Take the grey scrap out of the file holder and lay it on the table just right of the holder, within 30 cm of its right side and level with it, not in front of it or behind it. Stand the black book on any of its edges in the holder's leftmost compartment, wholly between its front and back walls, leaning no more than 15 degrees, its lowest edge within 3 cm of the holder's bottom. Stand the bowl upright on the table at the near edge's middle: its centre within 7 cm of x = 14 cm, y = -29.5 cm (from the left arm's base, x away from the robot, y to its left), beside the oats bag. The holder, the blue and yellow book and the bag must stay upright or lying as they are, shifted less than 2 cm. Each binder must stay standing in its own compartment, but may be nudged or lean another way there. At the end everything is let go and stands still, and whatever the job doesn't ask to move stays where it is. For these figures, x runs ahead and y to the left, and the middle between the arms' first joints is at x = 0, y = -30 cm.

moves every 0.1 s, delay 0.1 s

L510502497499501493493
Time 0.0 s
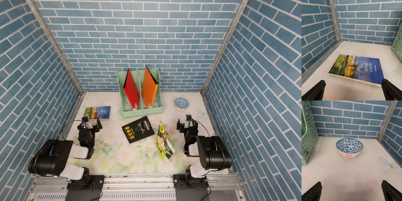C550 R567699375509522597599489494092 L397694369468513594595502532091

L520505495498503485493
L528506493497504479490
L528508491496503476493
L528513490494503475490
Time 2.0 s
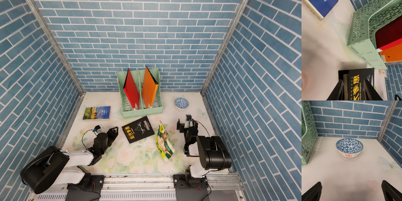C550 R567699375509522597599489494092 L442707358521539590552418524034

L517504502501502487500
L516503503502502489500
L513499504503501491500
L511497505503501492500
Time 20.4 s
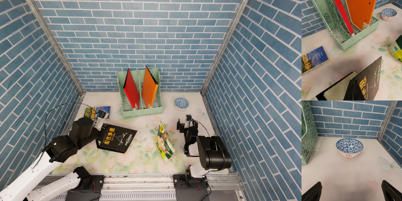C550 R567700375509522597599489494092 L443659339530558576590508458002

L504498502
L504496502
L504496501
L503496501
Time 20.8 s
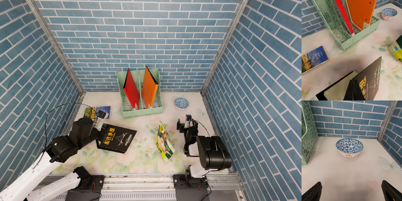C550 R567700375509522597599489494092 L443660339531557576590508458002

L502498500
L502498500
hold
hold
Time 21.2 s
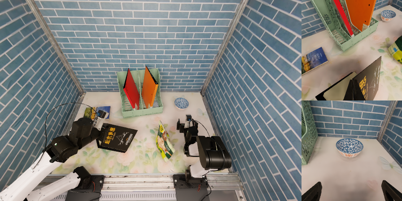C550 R567700375509522597599489494092 L444659339532556576590507457002

hold
L498502498499501501498
L495505498499502501498
L492509496498503503498
L490514495497504505498
L490517494497504507498
L489519494497504509499
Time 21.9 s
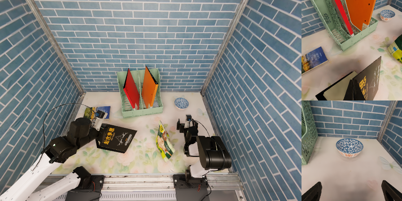C550 R567700375509522597599489494092 L442660339533557575590506456002

L490520493497502510498
L490519493497500510498
L496515494497499511498
L501512496496498513498
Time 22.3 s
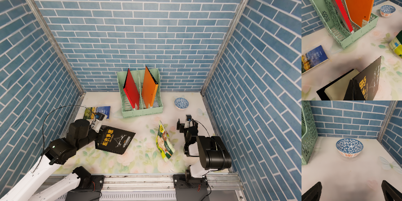C550 R567700375509522597599489494092 L441663338533558574588509454002

L508509498496498515498
L511505501496496516499
L515502503497496516498
L516501503497495517498
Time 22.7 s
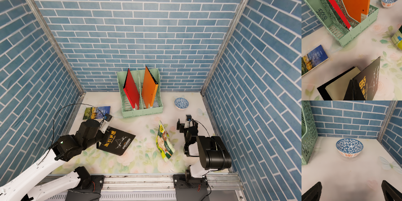C550 R567700375509522597599489494092 L447665338527563573586519452002

L517502503497495518498
L517503503497495519498
L517505502498495520498
L515506502498495521500
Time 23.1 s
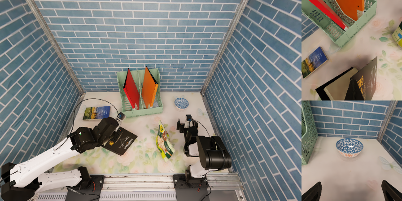C550 R567700375509522597599489494092 L458665340518569570582529450000

L510508502499495524500
L507508503499495525500
L505509502499495525500
L503509501499496525500
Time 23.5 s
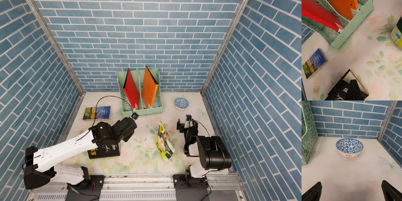C550 R567700375509522597599489494092 L470667341508573568578538450000

L494507500500496522500
L491506499500497521500
L489505500501497520500
L492503500501498519500
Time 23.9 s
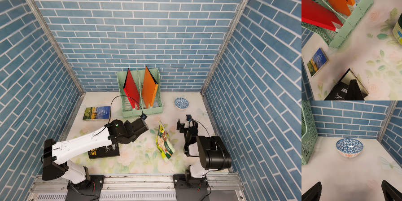C550 R567700375509522597599489494092 L476670342499575567574546450000

L491505500501498519500
L489504499501498519500
L488502500501498518500
L487502500501499517500
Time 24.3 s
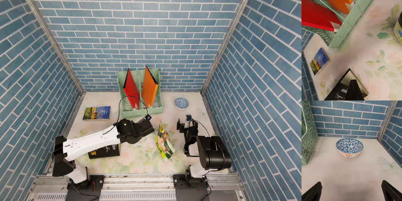C550 R567700375509522597599489494092 L480672342494575566571550450000

L487502500501499517500
L487502499501499517500
L487501499501500516500
L484500499501500515500
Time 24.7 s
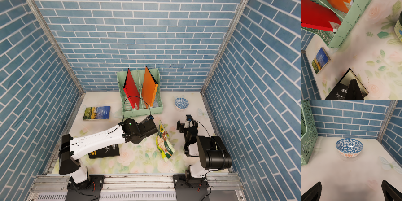C550 R567700375509522597599489494092 L482673343490575565569553450000

L482498499502500514500
L482497499502500513500
L483497499502500513500
L483498499502500513500
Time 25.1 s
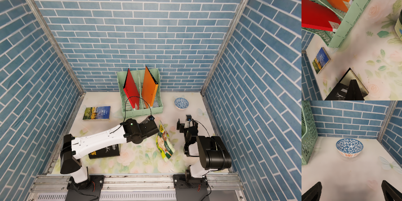C550 R567700375509522597599489494092 L481673343489575565568554450000

L485498499501500512500
L486500499500500510500
L489500498499500507500
L492500498499500505500
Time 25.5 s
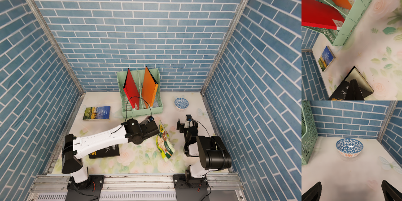C550 R567700375509522597599489494092 L479673343483573567564560451000

L496500498
hold
hold
hold
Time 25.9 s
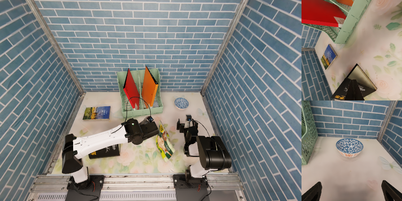C550 R567700375509522597599489494092 L477673342480572566562562451000

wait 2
L494502499498493496514
L486503499496486492508
L479504498495479489510
L475505497493476487500
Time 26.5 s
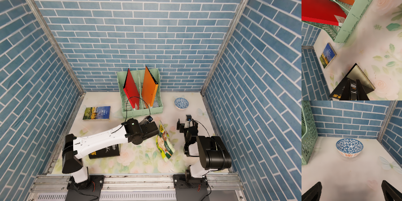C550 R567700375509522597599489494092 L476673342479573565566560454009

L473504496493474486510
L473503495492474485506
L473501493492474484510
L472499492493473484507
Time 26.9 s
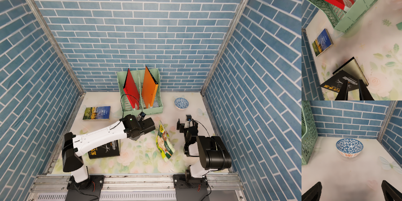C550 R567700375509522597599489494092 L468676343472580553582549470021

L472498491493473484510
L471499490493474484507
L471501490492474485510
L471503489492474485507
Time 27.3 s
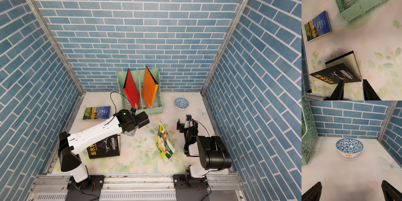C550 R567700375509522597599489494092 L462675343472585544592537488032

L472504488491474486510
L473505487491474486507
L474505487491474486510
L474506487492474486507
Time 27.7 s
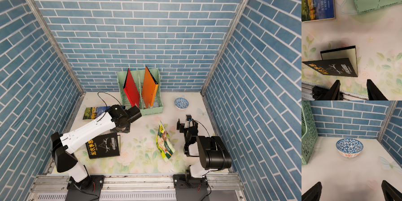C550 R567700375509522597599489494092 L454676342473591532596525510045

L475506487492474486510
L476506487492475485507
L478506488492475485510
L479507488493475485507
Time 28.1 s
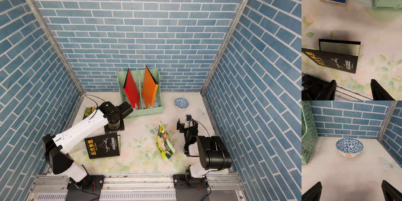C550 R567700375509522597599489494092 L446678341477595520593515534058

L482507489493475485505
L483508489494475485500
L484508490494475484500
L484509490494475484500
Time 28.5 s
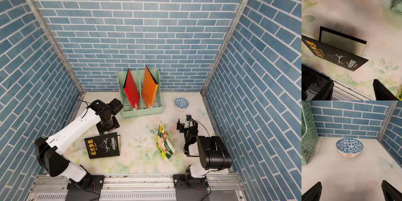C550 R567700375509522597599489494092 L439680339485598511583507555064

L485508491495475484500
L487509491495475485500
L488509491495475485500
L488509492495475485500
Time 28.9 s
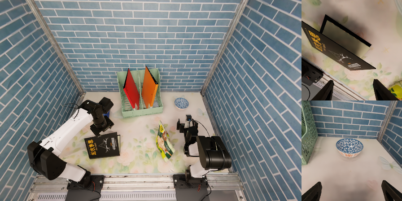C550 R567700375509522597599489494092 L432683338494600504567501574064

L488509492496475485500
L488510492496475484500
L489510492496475484500
L490509493496475484500
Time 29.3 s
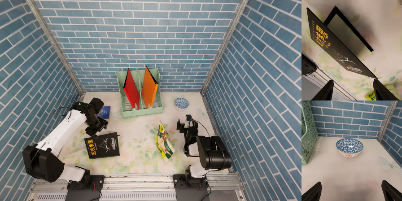C550 R567700375509522597599489494092 L426686337505600499545498589064

L491509494497475485500
L491509494497475485500
L492508494497476485500
L494507494498479486500
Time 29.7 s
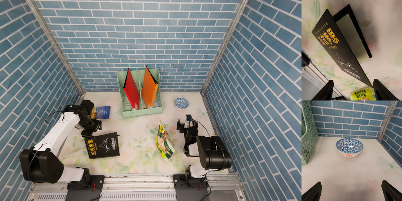C550 R567700375509522597599489494092 L420689336516599499521498598064

L497506495498482488500
L502503495499488490500
L502502496499490491500
L501502495499490491500
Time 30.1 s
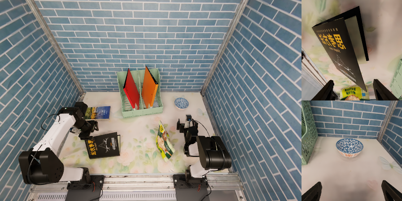C550 R567700375509522597599489494092 L417692336523597500505499600064

L499503494499488491500
L498504494499487491500
L500503494499489491500
L502501495500492492500
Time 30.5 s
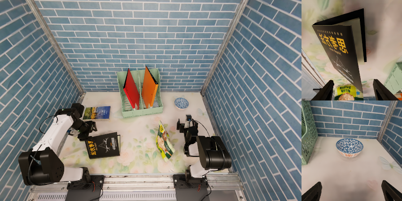C550 R567700375509522597599489494092 L415693336527596501494500600064

L505500495500495494500
L506499495500497495500
L506499494500497495500
L506499494500498495500
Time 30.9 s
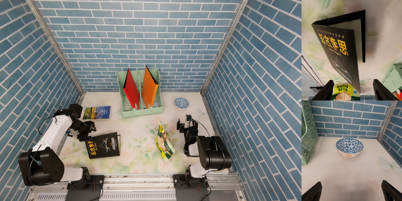C550 R567700375509522597599489494092 L414693336529596502491500600064

L506499494500498495500
L504499495500498496500
L503499497500498497500
L502500498
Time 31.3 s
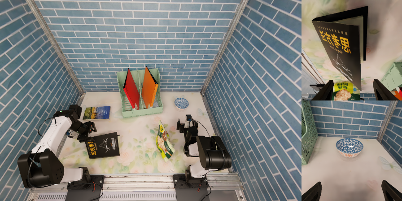C550 R567700375509522597599489494092 L415693335532595503490500599064

hold
hold
hold
hold
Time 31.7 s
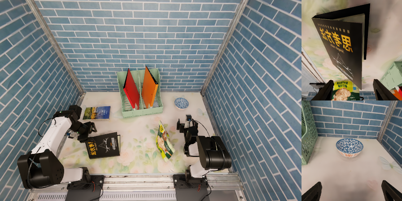C550 R567700375509522597599489494092 L416693335533594503489501599064

L499512500
L498523500
L498530500500499500500
L498529502
L500517496502500499491
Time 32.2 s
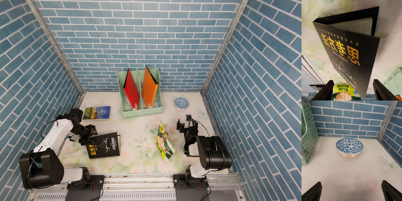C550 R567700375509522597599489494092 L416700332534594501488503599064

L501507487500500499491
L502497480499500499486
L503494473497501500490
L503497475494502500495
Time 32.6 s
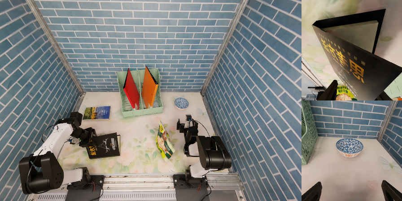C550 R567700375509522597599489494092 L416702330534594504486501599049

L504499473492502499487
L503499475491502499488
L503498475492502500493
L502497481494502500500
